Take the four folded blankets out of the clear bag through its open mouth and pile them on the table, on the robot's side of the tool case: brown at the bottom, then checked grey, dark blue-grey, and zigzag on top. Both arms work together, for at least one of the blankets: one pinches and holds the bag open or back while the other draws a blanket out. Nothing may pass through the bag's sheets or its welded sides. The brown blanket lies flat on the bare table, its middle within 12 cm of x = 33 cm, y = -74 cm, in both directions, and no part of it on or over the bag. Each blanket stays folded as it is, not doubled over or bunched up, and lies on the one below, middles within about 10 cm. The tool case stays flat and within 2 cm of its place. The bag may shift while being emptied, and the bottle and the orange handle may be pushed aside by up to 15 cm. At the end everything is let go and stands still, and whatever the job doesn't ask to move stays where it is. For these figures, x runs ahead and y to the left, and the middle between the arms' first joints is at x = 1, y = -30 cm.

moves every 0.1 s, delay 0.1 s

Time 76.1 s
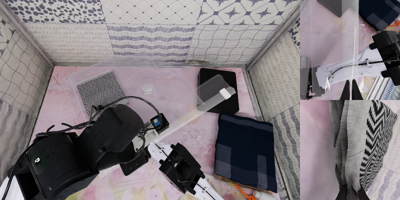C563 R452688331467567566466426558015 L498615272548584527549500413003

R498493501
R498493501
R498493502
R497494502
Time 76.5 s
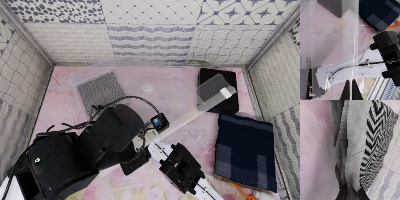C563 R452688330467568566466426558014 L498615272548583527549500413003

R497494502
R497494502
R497494502
R497494502
R500492498
R502489495
R509486485
R514483478502500502490
R521483470503500503490
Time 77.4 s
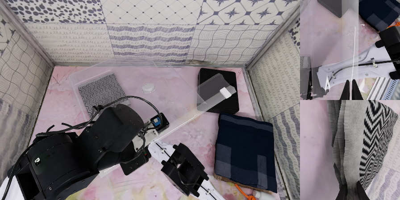C563 R455686327468569564464428560014 L498615272548583527549500413003

R523482465504500504490
R529484456504500505490
R534485451504500505490
R541489448505500506490
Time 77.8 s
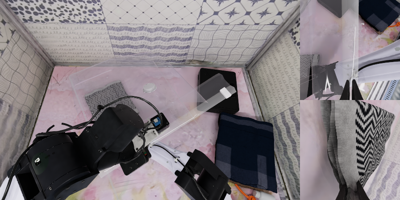C563 R467683313468571562462430560014 L498615272548583527549500413003

R544492448505500507490
R547495450506500507490
R548496452505500507490
R549495453505499507490
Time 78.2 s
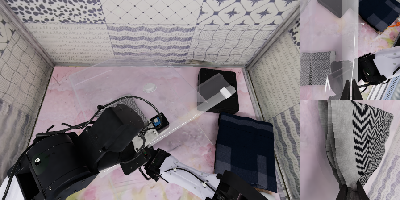C563 R485683293465571561460430559014 L498615272548583527549500413003

R550495454505499506490
R551493454505499506490
R552492454504498505490
R551491458503498504490
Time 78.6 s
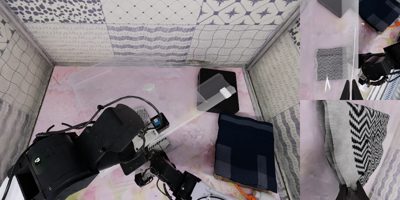C563 R504682275461569561460428556014 L498615272548583527549500413003

R549491462503498503490
R547493465502497501490
R548496465500496498490
R545498468499496496490
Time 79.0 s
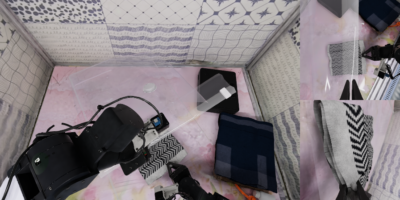C563 R520675262455562564465422551014 L498615272548583527549500413003

R543502470497497493490
R541503473495497491490
R540503474494498489490
R536490477494498489490
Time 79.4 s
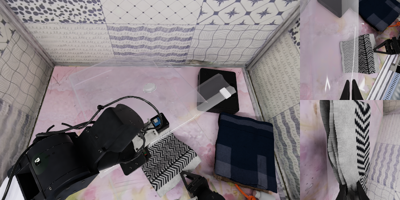C563 R531667253449558563466419547014 L498615272548583527549500413003

R531472481495499490490
R525455486496499493490
R522448488496500494490
R519441491496501494490
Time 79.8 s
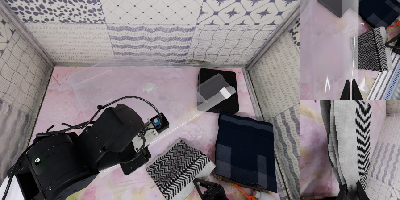C563 R539655247450562560461422549014 L498615272548583527549500413003

R514435493496501493490
R513432499496504494490
R515431504497508495490
R521442508497514496490
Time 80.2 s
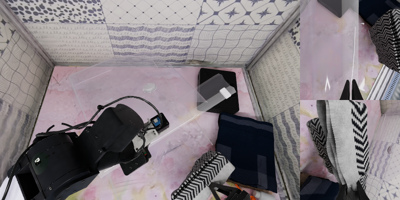C563 R544631244452565559459424551014 L498615272548583527549500413003

R526451511497518496490
R533463514497523495490
R536469516496525495490
R541480518497528496490
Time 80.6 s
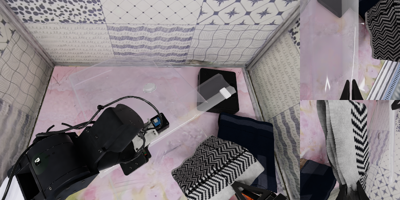C563 R553613246462566565468425558014 L498615272548583527549500413003

R544488520497530497490
R542496521498527497490
R538496524498523498490
R534495535500517499490
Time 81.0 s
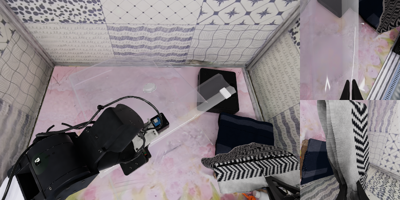C563 R572609248496569573495427569014 L498615272548583527549500413003

R534494545501513500490
R535493557503510500490
R539490566505511500490
R541489578507510499490
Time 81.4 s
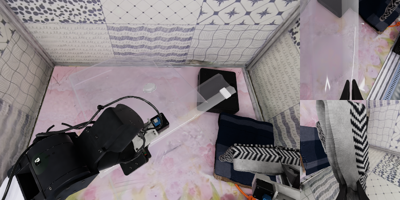C563 R584610256512572568511431571014 L498615272548583527549500413003

R545488586509511498490
R545486593511510497490
R543483596512508496490
R540482597513505496490
